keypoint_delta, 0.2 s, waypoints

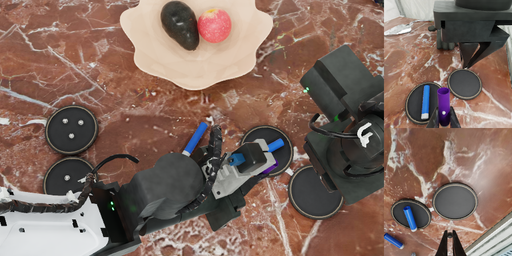R 187 639 167, -5 100 1, 46 3 -89, 6. L 88 631 168, 84 39 37, 40 0 -92, 13. Camera 718, -1 94 35, 100 1 0

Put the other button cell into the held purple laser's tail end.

R534470541442488459437486466 L500500500498500506503500495
